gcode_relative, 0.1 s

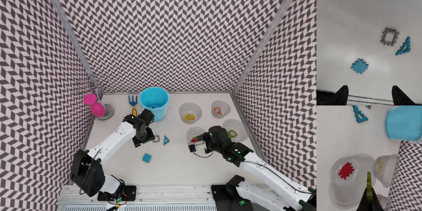R 246 -149 154, 61 36 -71, 68 22 70, 4. L 237 155 143, 10 -10 -99, 36 -92 13, 66. Camera -103 74 892, 63 1 -78, 0 -100 -1

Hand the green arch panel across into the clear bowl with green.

T1 G91 G1 X8.8 Y-24.7 Z3.6 A-0.9 B2.6 C-4.6 S0.0
T2 G91 G1 X-0.4 Y-0.4 Z-0.4 A0.0 B0.0 C0.0 S66.9
